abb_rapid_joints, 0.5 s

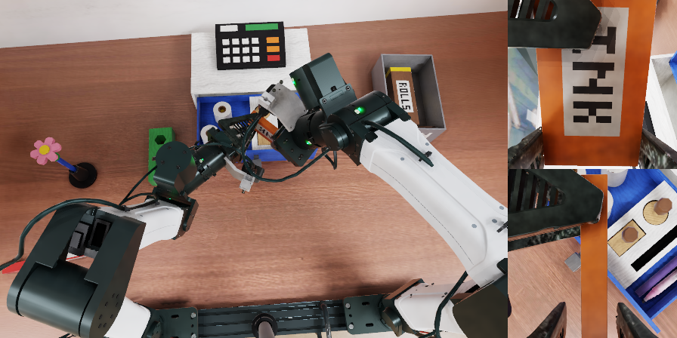R joints 26 92 77 -48 -13 -18, 333 -40 190, 29 38 -88, 75 -66 -4, 31. L joints -22 102 31 69 31 98, 368 13 186, 61 -79 -4, 6 10 -99, 53. Camera 72 30 786, 32 -2 -95, -7 -100 0
T_ROB_R: MoveAbsJ [25.6,92.4,76.6,-47.6,-12.7,-18.1], vmax, fine, tool0;
T_ROB_R: g_MoveTo 31.4;
T_ROB_L: MoveAbsJ [-21.8,102.1,30.7,68.9,30.6,98.1], vmax, fine, tool0;
T_ROB_L: g_MoveTo 53.3;

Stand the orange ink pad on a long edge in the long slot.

T_ROB_R: MoveAbsJ [26.1,93.1,78.8,-46.9,-12.4,-18.4], vmax, fine, tool0;
T_ROB_R: g_MoveTo 30.8;
T_ROB_L: g_MoveTo 13.0;
